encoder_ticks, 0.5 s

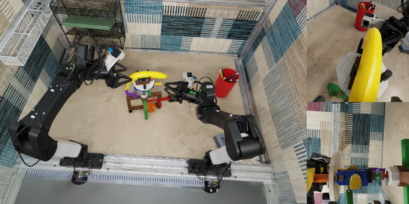R joints 15 83 30 52 -54 87, 311 -80 220, 36 93 -2, 2 -3 -100, 35. L joints -15 75 74 -40 49 21, 300 99 314, 30 -85 -43, -89 -41 20, 65. Camera -184 -28 946, 49 1 -87, 6 -100 2
2216,2989,2392,2637,1430,3038,35,1880,2899,2894,1597,2601,2286,65

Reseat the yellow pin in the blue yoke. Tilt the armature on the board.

2216,2989,2392,2637,1430,3038,35,1907,2896,2806,1752,2736,2394,66
